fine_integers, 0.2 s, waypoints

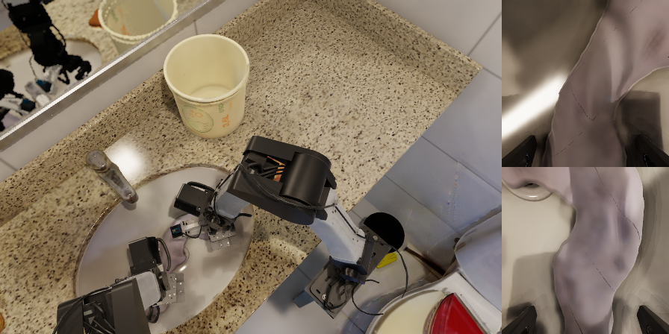R 317 -106 -110, 21 -1 -98, 87 -45 19, 95. L 300 123 -119, 21 14 -97, -59 -77 -24, 95. Camera 64 16 796, 30 -30 -90, -71 -71 0
31708,-10637,-11016,25632,15806,2678,9460,30018,12294,-11909,-27671,9539,-2256,9460

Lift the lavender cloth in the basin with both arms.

31698,-10671,-11061,25635,15800,2566,9460,30318,12037,-12001,-27756,9558,-2414,9460
